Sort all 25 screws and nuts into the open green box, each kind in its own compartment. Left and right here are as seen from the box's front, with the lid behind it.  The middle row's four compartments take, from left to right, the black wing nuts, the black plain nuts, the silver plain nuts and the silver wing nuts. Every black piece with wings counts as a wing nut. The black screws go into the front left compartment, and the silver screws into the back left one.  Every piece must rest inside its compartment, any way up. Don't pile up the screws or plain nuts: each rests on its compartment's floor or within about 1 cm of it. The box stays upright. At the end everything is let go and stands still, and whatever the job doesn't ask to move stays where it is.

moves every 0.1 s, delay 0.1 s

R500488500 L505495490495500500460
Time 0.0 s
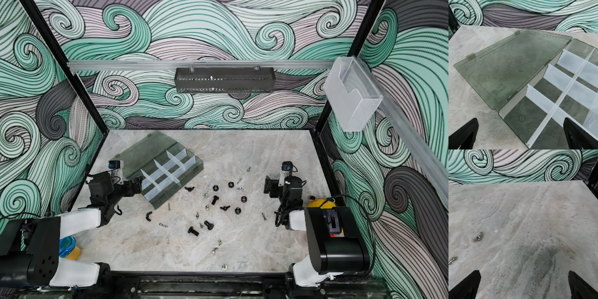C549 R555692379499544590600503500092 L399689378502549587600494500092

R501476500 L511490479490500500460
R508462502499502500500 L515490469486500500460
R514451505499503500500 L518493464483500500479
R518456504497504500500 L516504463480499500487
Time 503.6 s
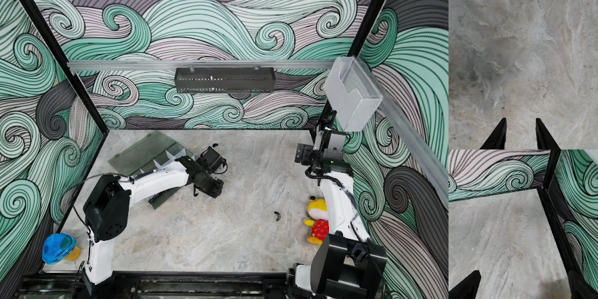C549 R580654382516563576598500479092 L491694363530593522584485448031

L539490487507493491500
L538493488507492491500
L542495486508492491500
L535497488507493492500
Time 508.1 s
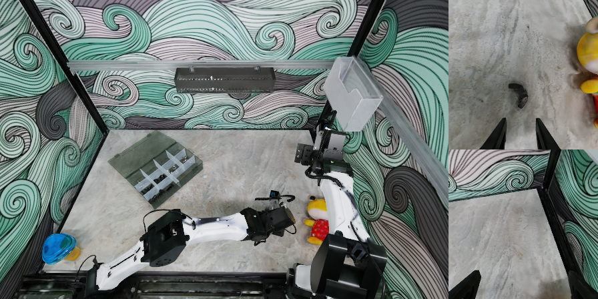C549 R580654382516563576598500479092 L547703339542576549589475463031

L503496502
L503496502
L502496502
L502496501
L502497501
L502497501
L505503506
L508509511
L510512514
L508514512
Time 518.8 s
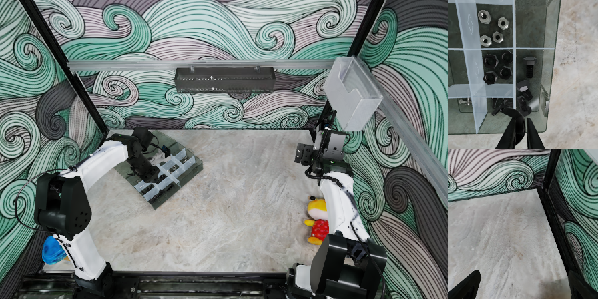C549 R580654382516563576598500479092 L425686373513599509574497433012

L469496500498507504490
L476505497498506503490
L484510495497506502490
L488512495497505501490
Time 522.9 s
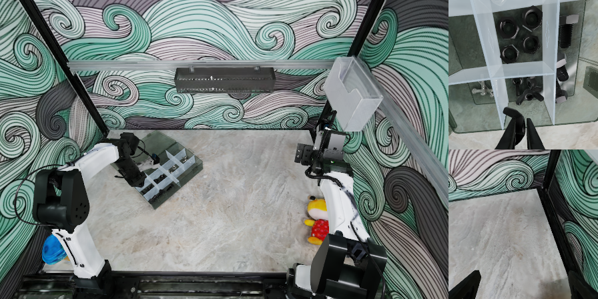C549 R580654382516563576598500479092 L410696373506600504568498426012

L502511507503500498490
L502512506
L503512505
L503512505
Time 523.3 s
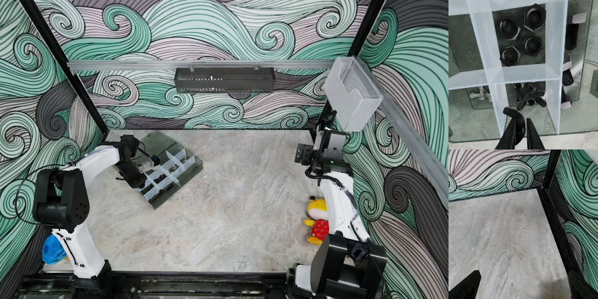C549 R580654382516563576598500479092 L410699373507600505568499426012

L503509505
L502506505
L502504505
L502503504
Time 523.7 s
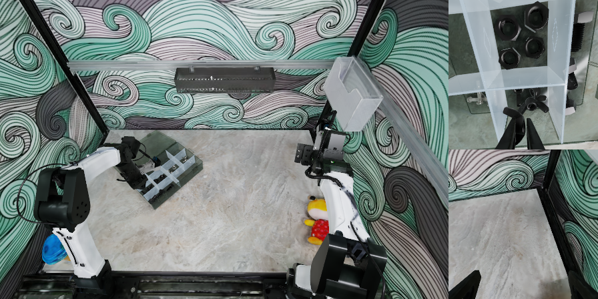C549 R580654382516563576598500479092 L410701374507600505568499426012

L502503503
L502503503
L502503503
L502503503
L502503503
L502503503
L502503503
L502503502
L501501502
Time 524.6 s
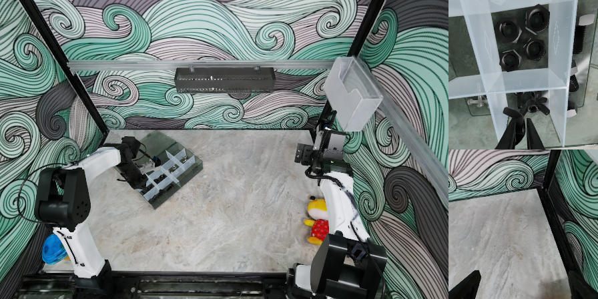C549 R580654382516563576598500479092 L411702374508600506568499426012

hold
hold
hold
L501500500500500500514
L501500500500500500508
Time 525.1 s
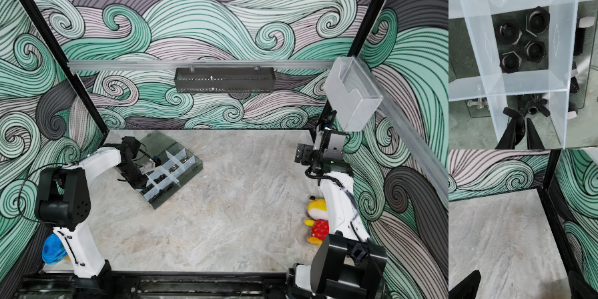C549 R580654382516563576598500479092 L411702374508599506568499426012

L500500500500500500506
hold
hold
hold
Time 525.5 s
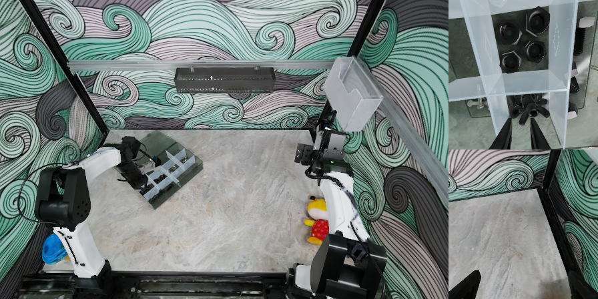C549 R580654382516563576598500479092 L411702374508599506568499426020

hold
L500488500
L500476500
L502456502502500499500
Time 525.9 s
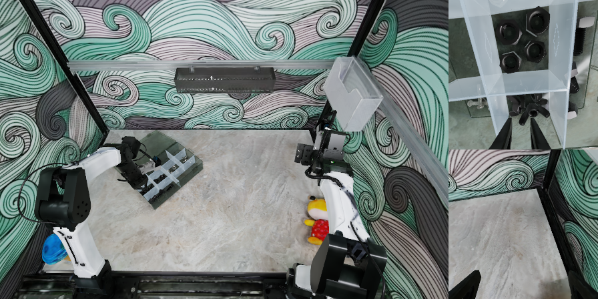C549 R580654382516563576598500479092 L411701374508599506568499426020

L504439505504499497500
L510437508509498493500
L516440510512496488500
L519450510514495485540
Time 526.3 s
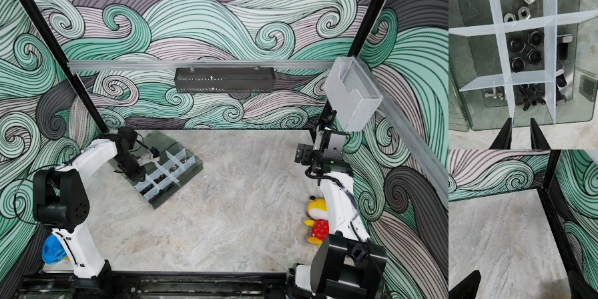C549 R580654382516563576598500479092 L412689378512599510568500426020

L521457514516494483540
L522459519518493483540
L523459522520493483534
L517468516515494487525
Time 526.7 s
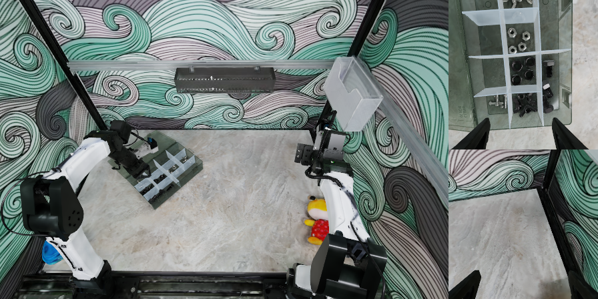C549 R580654382516563576598500479092 L418679381525594523571498429075

L511476511511496491509
L507482507507497495500
L505485504505498497500
L503485503505498498500
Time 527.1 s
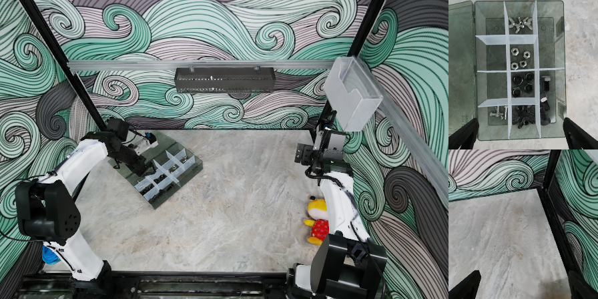C549 R580654382516563576598500479092 L420676384531590530573498431091

L503486503505499498500
L503486503505499498500
L503486503505499498500
L503486502505499498500
L502486502505499498500
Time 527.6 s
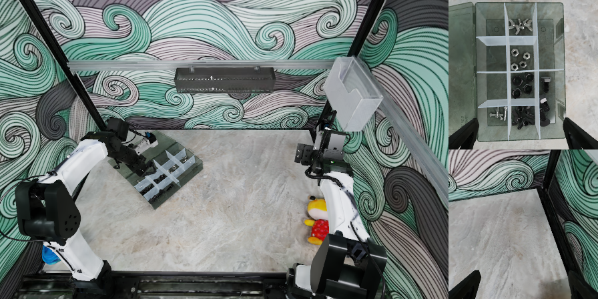C549 R580654382516563576598500479092 L421676384532590530573497432091

L502486502505499499500
L502486502505499499500
L502486502505499499500
L502486502505499499500
L502486502505499499500
L502486502505499499500
L502487502504499499500
L501491501503499499500
L501496501
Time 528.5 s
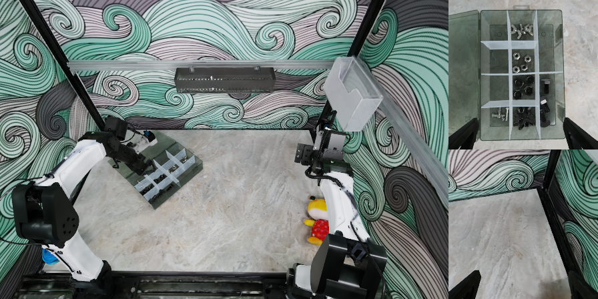C549 R580654382516563576598500479092 L421673384532589534573499432091

hold
hold
hold
hold
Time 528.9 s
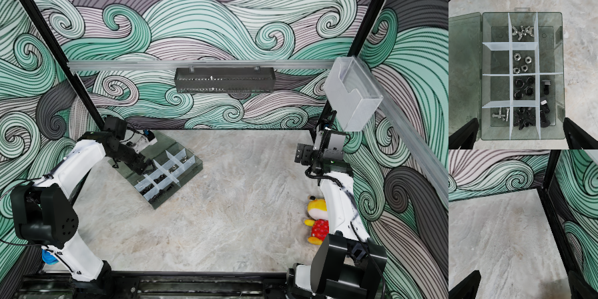C549 R580654382516563576598500479092 L421672384532588534574499433091

hold
hold
hold
hold
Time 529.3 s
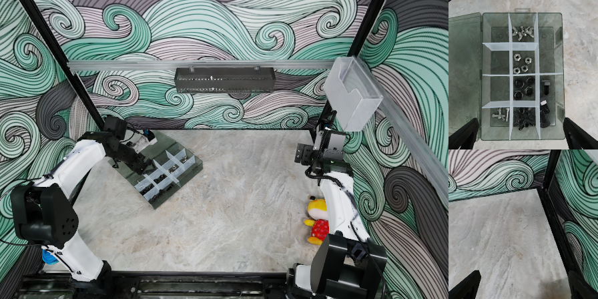C549 R580654382516563576598500479092 L421672384532588534574499433091

hold
hold
hold
hold
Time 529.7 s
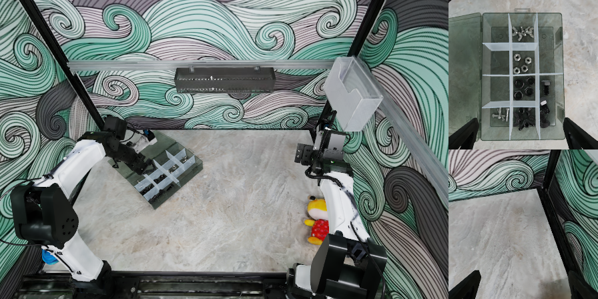C549 R580654382516563576598500479092 L421672384532588534574499433091

hold
hold
hold
hold
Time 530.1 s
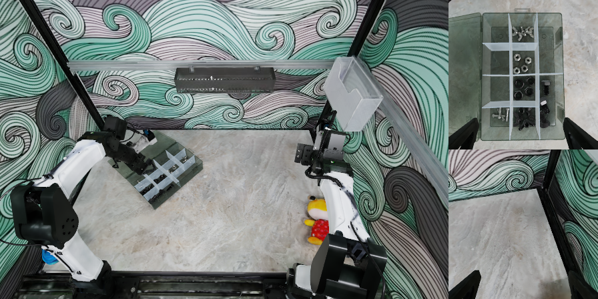C549 R580654382516563576598500479092 L421672384532588534574499433091

done
